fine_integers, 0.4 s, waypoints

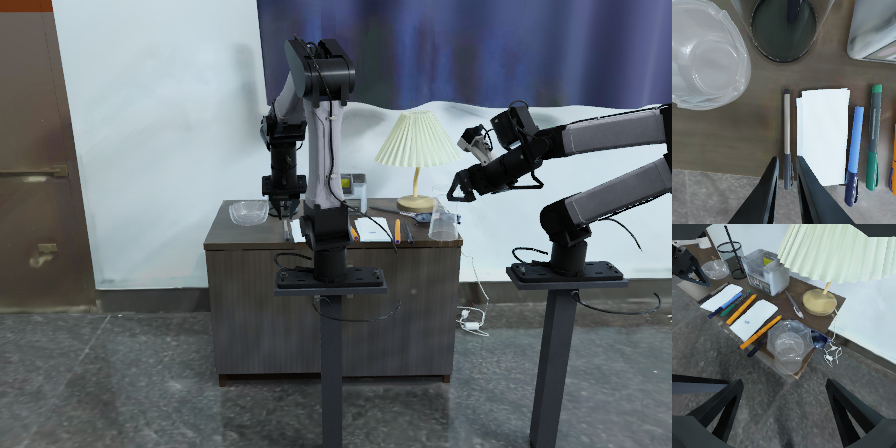R 203 -77 302, 66 47 -58, 57 -82 0, 92. L 300 326 223, 31 2 -95, 7 -100 0, 21. Camera -1026 257 691, 94 -4 -35, -4 -100 -1
20263,-7662,30157,-24534,-7716,-12582,9200,29986,32571,22321,-30858,-1107,-5002,2064

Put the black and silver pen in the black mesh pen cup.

20404,-7651,30274,-24458,-7718,-12632,9200,29366,32478,17126,-30980,-1262,-4576,2089
